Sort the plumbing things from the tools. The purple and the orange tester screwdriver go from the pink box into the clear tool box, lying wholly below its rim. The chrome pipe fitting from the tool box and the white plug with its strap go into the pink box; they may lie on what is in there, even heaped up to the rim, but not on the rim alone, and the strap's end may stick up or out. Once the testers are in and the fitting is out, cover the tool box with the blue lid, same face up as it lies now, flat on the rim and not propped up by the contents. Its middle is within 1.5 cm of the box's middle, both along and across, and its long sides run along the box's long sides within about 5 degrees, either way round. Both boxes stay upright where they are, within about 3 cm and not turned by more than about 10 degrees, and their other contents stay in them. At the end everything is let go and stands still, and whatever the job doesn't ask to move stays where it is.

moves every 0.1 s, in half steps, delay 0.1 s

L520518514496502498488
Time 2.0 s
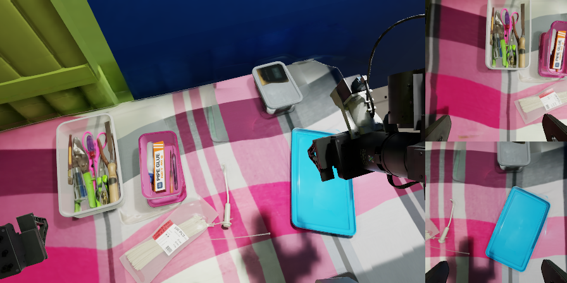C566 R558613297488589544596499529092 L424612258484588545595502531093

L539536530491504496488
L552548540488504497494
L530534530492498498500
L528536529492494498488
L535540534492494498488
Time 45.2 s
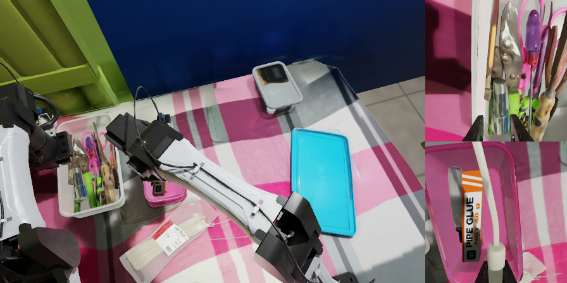C566 R477660300499598520600500508014 L408664305493600502593506536028

R499482515509500500490
R500480513509500500490
R500480513509500500490
R499484511506500501490
R498488508
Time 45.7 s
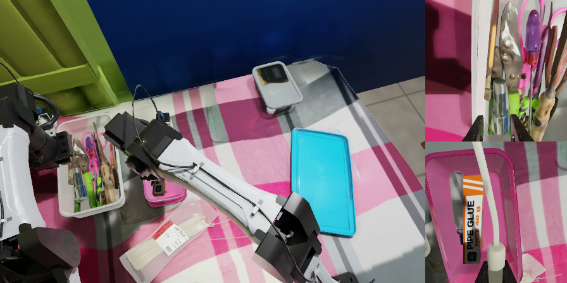C566 R476658302499597523600499508014 L408664305493600502593506536028

R500492504
R501496503
hold
hold
R499526502
R498550504500498500490
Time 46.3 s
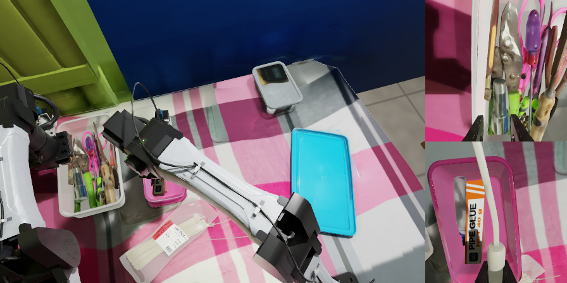C566 R476657302498597525600500509014 L408664305493600502593506536028

R504568502
R513572495494498493490
R512548494495500496490
R509544495
R510546494
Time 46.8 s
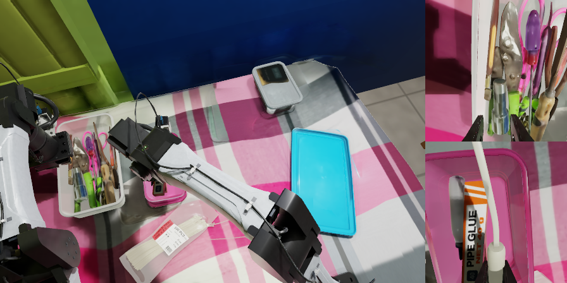C566 R475666303497597525600501510014 L408664305493600502593506536028

R511548492495500496490
R511538492495500496490
R510536494
R510538494
R511540492495500496490
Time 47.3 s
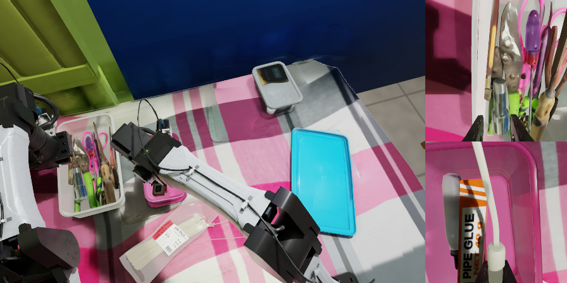C566 R474671304496597526600501510014 L408664305493600502593506536028

R512540493495500496490
R512540493495500496490
R512540493495500496490
R511534492495500496490
R511528492495500496490
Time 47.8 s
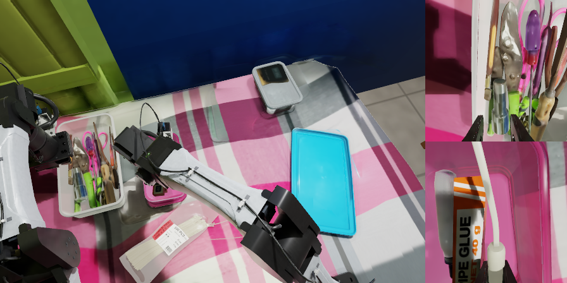C566 R475674303496597526599501510014 L408664305493600502593506536028

R511524492495500496490
R511524492495500496490
R512522493495502496490
R509518495
R504510495
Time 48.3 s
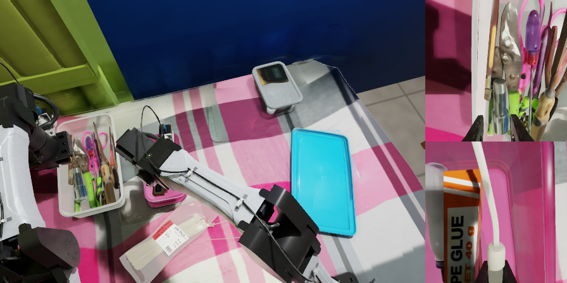C566 R475676303498597525599500510014 L408664305493600502593506536028

R504508497
R504508497
R504508497
R504508497
R504506497
R502506496
R502506496
R502506496
R502506496
R502506496
R502504496
R502504496
R501504498
R501504498
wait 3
R500502500500500500514
R500502500500500500507
R500498500500500500505
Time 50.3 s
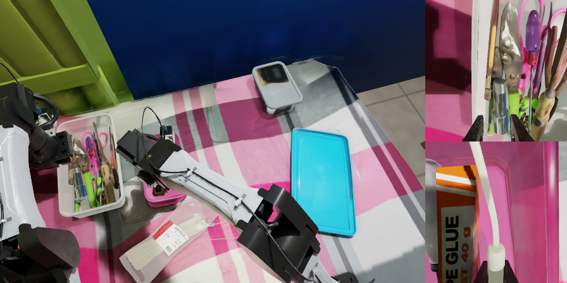C566 R476678302499597523600499510019 L408664305493600502593506536028

R495480506
R494476508507498503500
R493476510507498503500
R494476508505498503500
R491448509511498510500
R487418514515498516500
R490416513515500516500
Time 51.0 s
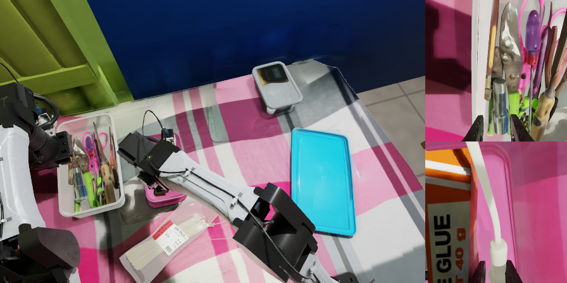C566 R476678302499597523600499509021 L408664305493600502593506536028

R490400511515500516500
R493394510512502512500
R490394513513504510500
R506392520516506512500
R529396523515510511500
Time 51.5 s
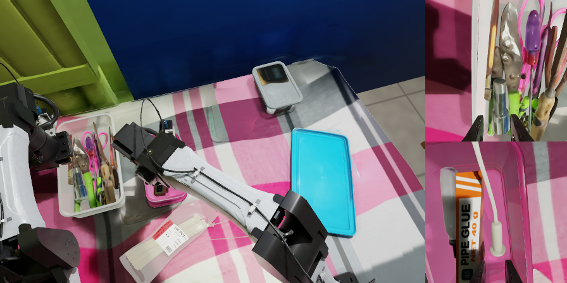C566 R477665302496597526600502509021 L408664305493600502593506536028

R537410520514510509500
R554428526512510508507
R568444526510510507507
R585460521507508503500
R565470518508504502500
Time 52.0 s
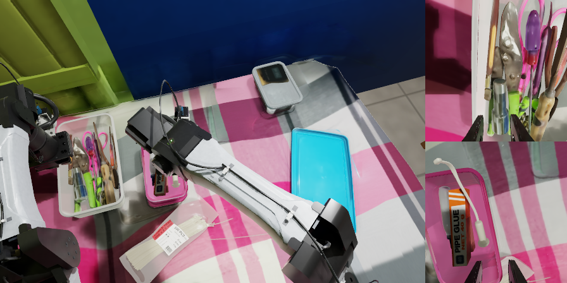C566 R489654305496596529600504501027 L408664305493600502593506536028

R562474514506502501505
R567476512506502501505
R583474515506504501500
R564472515508502502500
R562472514508502502506
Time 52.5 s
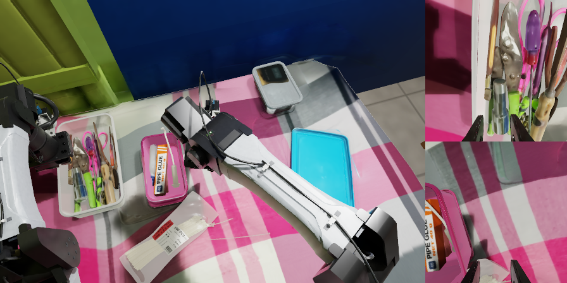C566 R502652307498595531600503496032 L408664305493600502593506536028

R567476512506500501506
R583478515505502498500
R563476512506500501500
R559478510506500501505
R566480511506500501505
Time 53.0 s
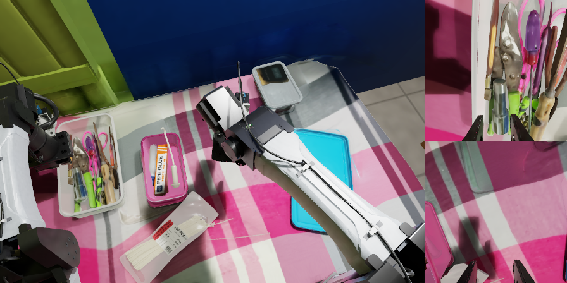C566 R518648310501595533600502492039 L408664305493600502593506536028

R580478514506502501500
R560480509
R558480508505498503505
R563482508504498502505
R576480512504500502500
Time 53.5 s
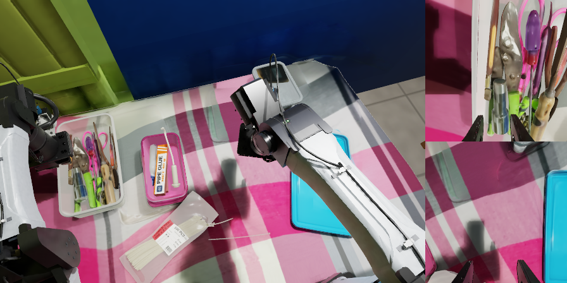C566 R533646313504594534599501486046 L408664305493600502593506536028

R556482509
R555482506504498502505
R561484507504498502505
R575482509504500502500
R556484504
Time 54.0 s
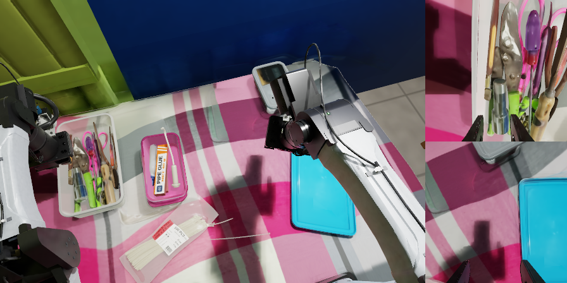C566 R549643316506593535598501481051 L408664305493600502593506536028

R553484505504496502506 L501512498496498498500
R561484507504496502506 L504524495495496497500
R575482509504500502500 L505538494491494496500
R555482506 L504536491491494496500
R551478509506496501505 L502536496493496497500
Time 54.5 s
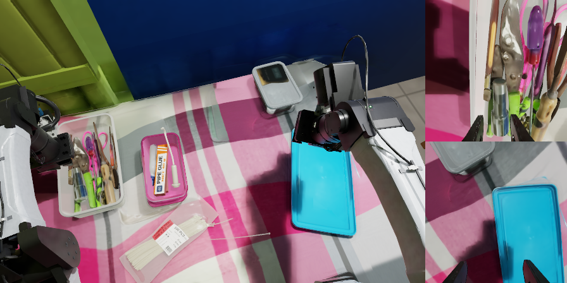C566 R564642317509593534597499476056 L408666304494600500593506537028

R558474512506496501505 L502544496493496497500
R575468516508500502500 L501548498495496497500
R554468517508498502500 L503542495493496497500
R550468520508496502505 L503534495495498497500
R558472523508496502505 L501532498
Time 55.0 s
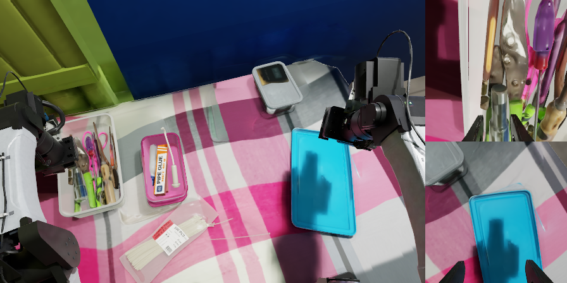C566 R577640318511593535596499472063 L408672304495600498593506537028

R570474525508498502500 L501536498
R554480521506496501500 L502526496
R542482522504494500505 L501520498
R536482522506494501505 L501518498
R537482520506496501500 L500514500
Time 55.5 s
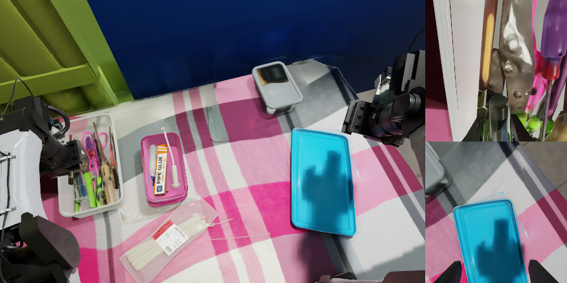C566 R589638320513592536595499469068 L408677304495600496593506537028

R533484520505496503500 L500512500498498499500
R525484521505496503500 L501510498
R518486518505496503500 L501510498
R515486516505496503500 L501512498
R515484516506496501500 L501514498
